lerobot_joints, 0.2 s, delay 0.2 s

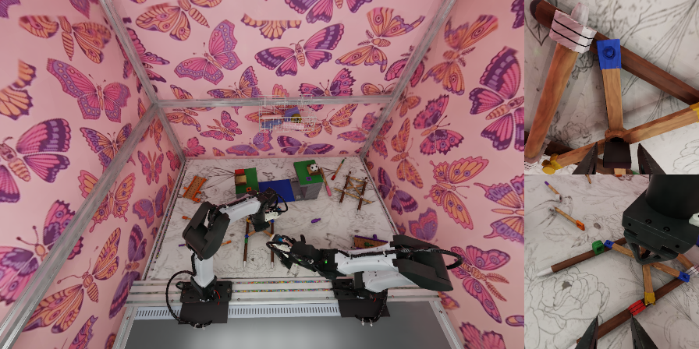R joints 73 78 24 21 15 5, 144 24 83, 48 70 -53, 85 -53 7, 28. L joints -40 107 71 -54 0 25, 256 91 36, 1 0 -100, -91 -42 0, 33. Camera -121 73 886, 64 0 -77, -2 -100 -1
{"right_j1.pos": 73.5, "right_j2.pos": 77.7, "right_j3.pos": 23.8, "right_j4.pos": 20.7, "right_j5.pos": 15.3, "right_j6.pos": 4.5, "right_grip.pos": 31, "left_j1.pos": -40.1, "left_j2.pos": 106.9, "left_j3.pos": 71.1, "left_j4.pos": -53.8, "left_j5.pos": -0.5, "left_j6.pos": 25.2, "left_grip.pos": 36}

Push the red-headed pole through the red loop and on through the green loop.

{"right_j1.pos": 66.8, "right_j2.pos": 69.4, "right_j3.pos": 23.1, "right_j4.pos": 3.3, "right_j5.pos": 19.0, "right_j6.pos": 0.7, "right_grip.pos": 32, "left_j1.pos": -39.3, "left_j2.pos": 103.2, "left_j3.pos": 76.9, "left_j4.pos": -62.5, "left_j5.pos": 0.2, "left_j6.pos": 26.7, "left_grip.pos": 37}
